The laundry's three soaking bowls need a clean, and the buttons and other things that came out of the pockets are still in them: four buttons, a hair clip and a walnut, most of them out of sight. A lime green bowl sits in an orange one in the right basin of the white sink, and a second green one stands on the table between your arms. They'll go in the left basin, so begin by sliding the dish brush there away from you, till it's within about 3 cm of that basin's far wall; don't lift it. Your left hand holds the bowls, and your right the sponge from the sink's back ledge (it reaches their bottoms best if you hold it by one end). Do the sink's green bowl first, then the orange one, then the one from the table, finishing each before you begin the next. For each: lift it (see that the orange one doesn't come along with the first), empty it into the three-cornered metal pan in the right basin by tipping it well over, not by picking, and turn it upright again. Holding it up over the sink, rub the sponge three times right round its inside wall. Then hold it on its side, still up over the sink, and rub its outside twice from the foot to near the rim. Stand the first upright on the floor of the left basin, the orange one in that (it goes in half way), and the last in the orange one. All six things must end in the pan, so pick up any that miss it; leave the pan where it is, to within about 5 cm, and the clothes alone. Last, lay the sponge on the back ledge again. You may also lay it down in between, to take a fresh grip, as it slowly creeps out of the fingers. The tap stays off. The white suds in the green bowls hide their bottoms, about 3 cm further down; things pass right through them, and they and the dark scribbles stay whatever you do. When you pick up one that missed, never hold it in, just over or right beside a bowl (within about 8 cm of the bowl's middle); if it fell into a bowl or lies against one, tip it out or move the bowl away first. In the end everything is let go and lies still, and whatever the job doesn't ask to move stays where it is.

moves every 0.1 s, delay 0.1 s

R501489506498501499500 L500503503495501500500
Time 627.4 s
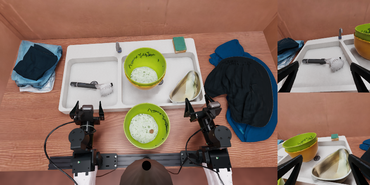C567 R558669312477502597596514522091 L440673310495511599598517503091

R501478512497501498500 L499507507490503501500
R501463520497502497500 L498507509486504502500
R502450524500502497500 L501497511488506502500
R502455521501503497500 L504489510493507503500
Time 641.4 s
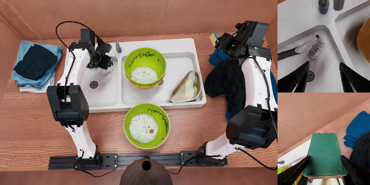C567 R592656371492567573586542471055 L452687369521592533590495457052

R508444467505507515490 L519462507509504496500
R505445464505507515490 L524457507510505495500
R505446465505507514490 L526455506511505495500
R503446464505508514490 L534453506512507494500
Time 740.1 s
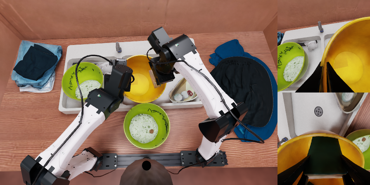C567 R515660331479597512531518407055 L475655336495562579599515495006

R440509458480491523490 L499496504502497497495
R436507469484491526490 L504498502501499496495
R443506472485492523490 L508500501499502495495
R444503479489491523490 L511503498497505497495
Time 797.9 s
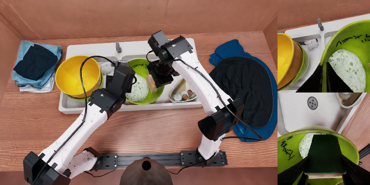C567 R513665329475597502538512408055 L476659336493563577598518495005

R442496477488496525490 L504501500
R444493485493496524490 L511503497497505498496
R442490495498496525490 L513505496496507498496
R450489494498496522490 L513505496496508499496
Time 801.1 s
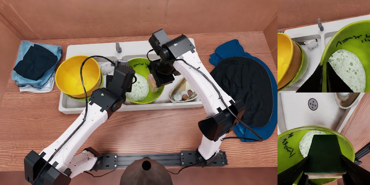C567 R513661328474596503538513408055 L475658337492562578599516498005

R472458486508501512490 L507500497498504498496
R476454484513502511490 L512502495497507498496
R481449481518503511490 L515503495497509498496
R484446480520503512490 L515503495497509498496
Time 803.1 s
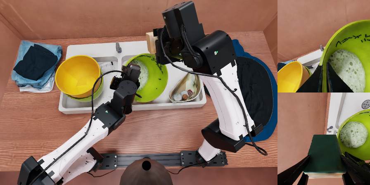C567 R512614342464568564511572431055 L483646336499524597590543490005

R470502509497486511490 L507509494504506514496
R470503504497486510490 L505510495502505512496
R470504502496487509490 L505510495502505511496
R472506501495487509490 L506508495503505511496
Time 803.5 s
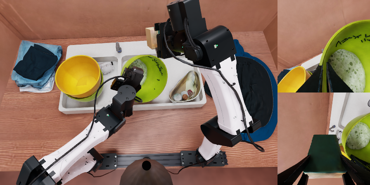C567 R513613346460565564510573432055 L485645335501518598585552490005

R473508502494488509490 L508508494504505511496
R473508502494488509490 L508509494504506511496
R472506502495488509490 L508510494503506512496
R471505501496488509490 L507511495502505511496
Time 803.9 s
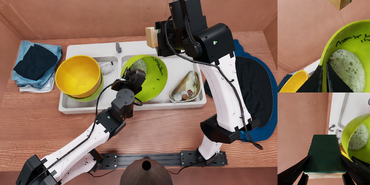C567 R513616349458567562509571430055 L486643335503511599582557491005

R472502498497489509490 L507510496500504508496
R473500496497489508490 L506511496499504506496
R474503494496489507490 L505511497499503505496
R474502494496489507490 L505512497498503504496
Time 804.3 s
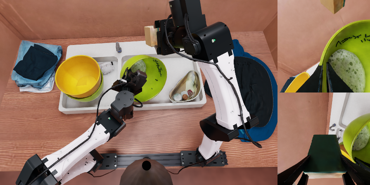C567 R512616350457566562508571430055 L486643334504508600578562492005

R474503494496489507490 L505511497498503503496
R476502494497490506490 L504510498498503503496
R482500493498492505490 L503507499
R486497494499494504490 L503504499
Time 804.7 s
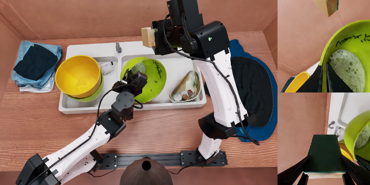C567 R509617350453566558509570429055 L487645334505510599577563490005

R489497495499496503490 L503502499
R492498496500497502490 L502501500
R496500497
R499502498
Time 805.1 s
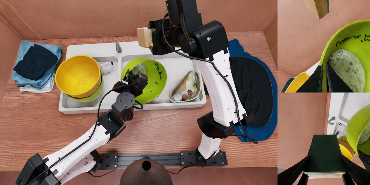C567 R506616349448564556510570429055 L488646333506510599576564489005

R501502499
R501502499
hold
R502498499
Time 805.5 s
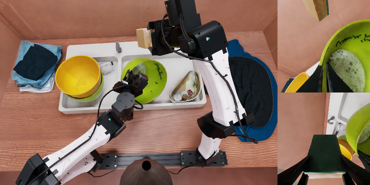C567 R506617349448565555511569429055 L488646333506510599576564489005

R502498499
R502497499
R502497499
R502496499
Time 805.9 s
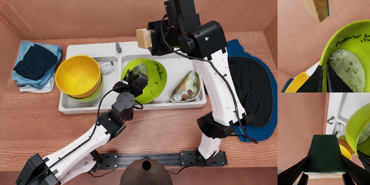C567 R506618349448565555511569428055 L488646333506510599576564489005

R502496498
R503508507496499504490 L503498498504503503496
R504520516491497507490 L507496496508506507496
R503526518488497507490 L508496495509507509496
R503536519487497507490 L511498494509508513496
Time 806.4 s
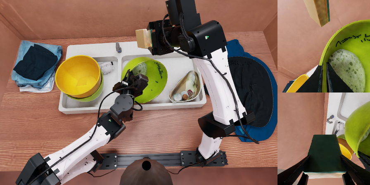C567 R506619351445565553509567427055 L488644333509504600575565491005

R498548519487497506490 L513497493511510515496
R499548515487498505490 L513498494510509514496
R502531506491499504490 L516501493511510516496
R503514503495499505490 L517502492512512518496
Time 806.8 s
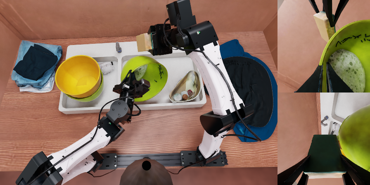C567 R506633357441568544509559420055 L490642331516493598568573494005

R504505500497500504490 L518503491513513520496
R505499500498501503490 L519503491514513520496
R505496500499501503490 L515503494511510516496
R505495500 L511504497507507513496
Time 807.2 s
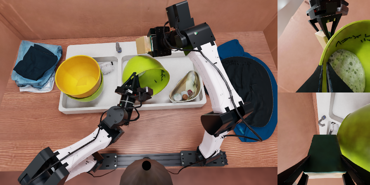C567 R506636357439568541509557418055 L495641327530482594557582498005

R505506490 L506503499504504509496
R506517479 L504501500503502505496
R506517478 L502501501502501503496
R507505479500502501490 L501501502
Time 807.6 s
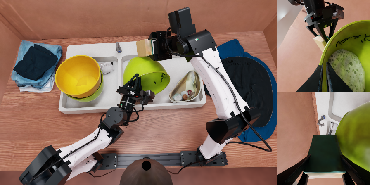C567 R507638354438566543507559419055 L497643327536481592550587498005

R508499480502502501490 L499498502
R511495473505503502490 L498497502
R513492465508504502490 L497497502
R510495467506503502490 L496498503
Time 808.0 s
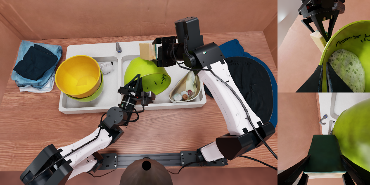C567 R510635347437560550503566425055 L498643326538481590548588498005

R509500464507503502490 L496498502
R508508465508504502490 L497498501
R508511469506505501490
R510510467503504500490
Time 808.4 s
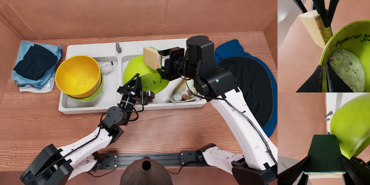C567 R514630336436549559498576435055 L497643327537481591548588499005

R510512466501504500490
R506512478500503499490
R503513487498502498490
R501515494496502498490 L501499500
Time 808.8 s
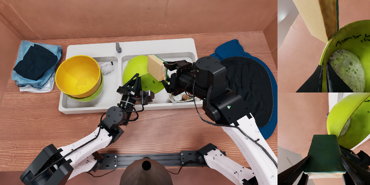C567 R517628323436541565494582443055 L497643327536481591548588500005

R503502505495502497490 L502499499
R504487513495502497490 L502499499
R503483516496501498490 L502499499
R497488530496500499490 L502499499
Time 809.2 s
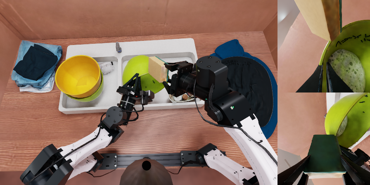C567 R518627323437545564495579439055 L497643327536481591548588500005

R491495537494498498490 L502499499
R487500543493497497490
R486506543491496497490
R486506543490496497490
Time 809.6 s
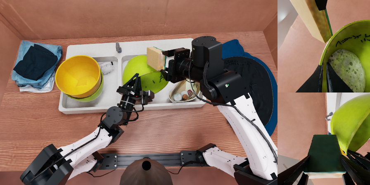C567 R516626334438551560497575434055 L497643327536481591548588500005

R485506544489495497490
R488505534492496498490
R488511533492496498490
R487516532491496498490
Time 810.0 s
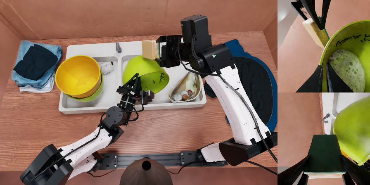C567 R512628345438560551501566425055 L497643327536481591548588500005

R484521539490496498490
R488522531492497498490
R493527510495498499490
R498528490
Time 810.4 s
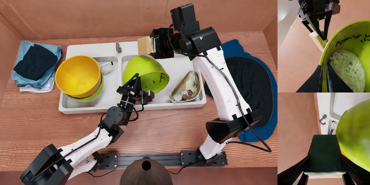C567 R507634354438566543505558419055 L497643327536481591548588500005

R500522486
R505506482500500500490
R506498479502500500490 L500498500
R509495470506501501490 L500498500
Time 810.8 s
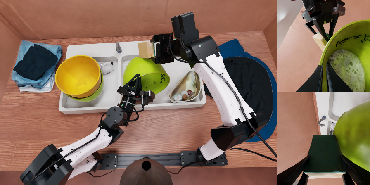C567 R508638352438564545504560420055 L497643327536481591548588499005

R511493463509502502490 L499498501
R509495466507502502490 L499498501
R508500464507503502490 L499498501
R507507465508504502490 L499498501
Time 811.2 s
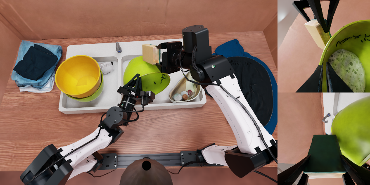C567 R513631341436554555500572431055 L497643327537481591548588499005

R507511469506504501490
R510510467503504500490
R510512466501503499490
R506512477499503499490
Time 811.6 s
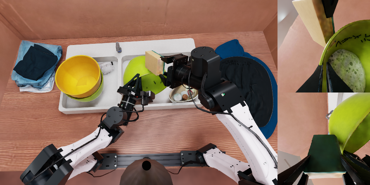C567 R516629328436544563496580440055 L497643327537481591548588499005

R503513486498502499490
R501515494496502498490
R502506501496502498490
R503496505496502498490
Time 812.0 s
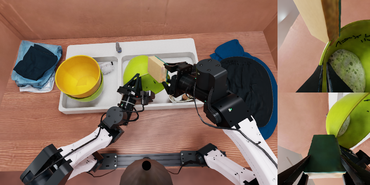C567 R518628322436541565494582443055 L497642327536481591548588499005

R503489508496501498490
R503486511497501498490
R503485513
R502485511 L500503499
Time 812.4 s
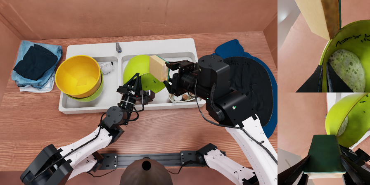C567 R519626322438545564495580440055 L497642327536480591549587500005

R501487510 L500503499
R500489509 L500503499
R500491509 L500503499
R500490509 L500503499
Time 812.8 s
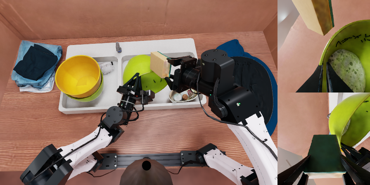C567 R520622323438544565494580440055 L497642327536480591549587500005

R501491509 L500503499
R500493509 L500503499
R500496508 L500503500
R499499507 L500503500
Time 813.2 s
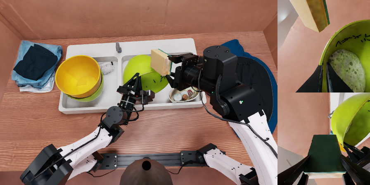C567 R520620324438544565494580440055 L497642327536480591549587500005

R500499507 L500503499
R500499507 L500503500
R500499507 L500503500
R499500505 L500503500
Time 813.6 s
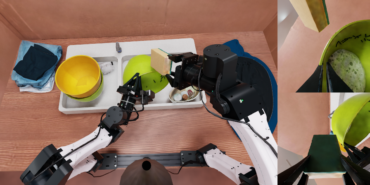C567 R520619325438545564495580440055 L497642327536480591549587500005

R499500503 L500503500
L500503500
L500503500
L500503500
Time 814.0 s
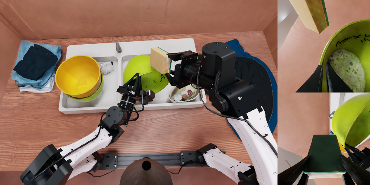C567 R520619326438545564495580440055 L497642327536480591549587500005

L500502500
hold
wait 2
R509499503501500499490 L489494503496499497496
R518498507 L479487507492497494496
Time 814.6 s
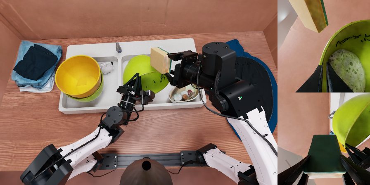C567 R520619326438545564495580440055 L497643327536482592548588499005

R517499513505498496490 L469471509492495489496
R509501517507496494490 L467452508495495484496
R502503515507495493490 L476448506499497483496
R498503520509495492490 L476449506498498483496
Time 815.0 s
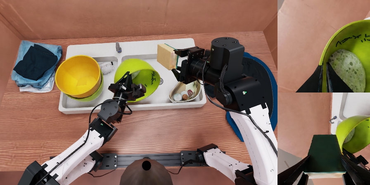C567 R526620331440546566498581441055 L486644331527497596551586489005

R496503523511495491490 L475455507495499484496
R496504524511495491490 L473456507495498484496
R496507525511496489490 L473450506497498483496
R495508527512497488490 L473450506496499483496
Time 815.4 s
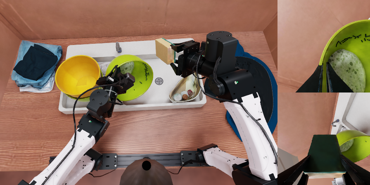C567 R525622338441545567508586449055 L475638335519507598560578483005

R496509526511497488490 L474453506496499484496
R496511527511498488490 L474453505496499484496
R495512528512498487490 L474454505495499484496
R496512526511499487490 L476458506495499485496
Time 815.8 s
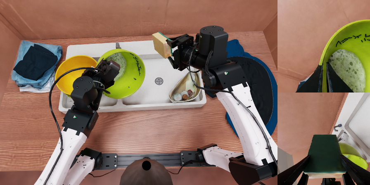C567 R523625347442543569519590460055 L463630338512517598571567479005

R495517526510499486490 L476463508494499485496
R494517527511498486490 L474467509493499485496
R493517524510498487490 L476469508494500487496
R492520523510498486490 L476470508494500487496
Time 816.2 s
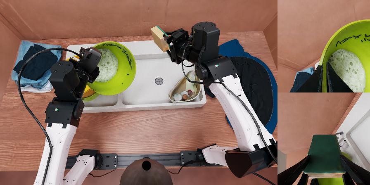C567 R522628356445541573530591471055 L450624341507528596581554478005

R491522524510498485490 L474473508493500486496
R491523521508498486490 L479476508495500488496
R491527521508498485490 L477480508494500487496
R490526523509498484490 L475485507492500487496
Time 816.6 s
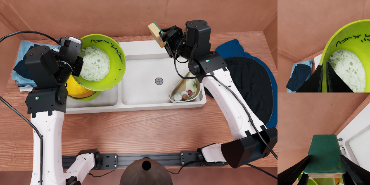C567 R520632364447540575541589482055 L438620343505540592588541478005

R491525518508499485490 L478485507494500489496
R491529519507499484490 L478489508494500489496
R491528520509499484490 L476492507493499488496
R492527517507499486490 L477492507494499489496
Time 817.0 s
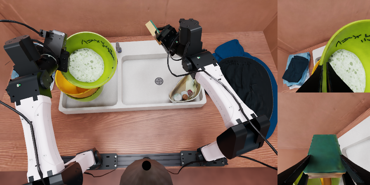C567 R517637371450538578552585492055 L427621345504552585594527479005

R492532517507499484490 L477496507494499489496
R491535519508499483490 L476499507493499488496
R492532515506499485490 L481497507496500490496
R492540515505499483490 L482502507496500491496
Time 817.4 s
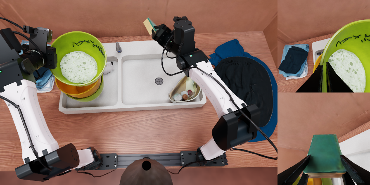C567 R515642378453535581563578502055 L416625347505562578598514483005

R491540517508499482490 L482506506495500490496
R489545518509499479490 L480511506494499490496
R489553517508499477490 L479516507494499491496
R490555516507499477490 L483519505495500491496
